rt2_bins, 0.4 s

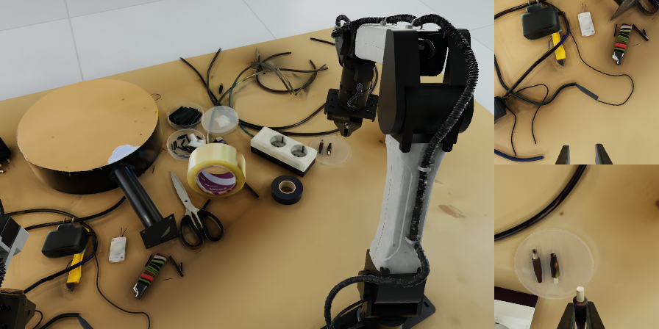R 351 -504 78, 5 -12 -99, -70 -71 5, 9. L 199 157 185, 41 -29 -86, -57 -82 1, 20. Camera -115 3 691, 58 -32 -75, -48 -88 1

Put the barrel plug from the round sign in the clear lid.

0 127 128 100 128 128 128 238 128 128 128 128 128 128 199
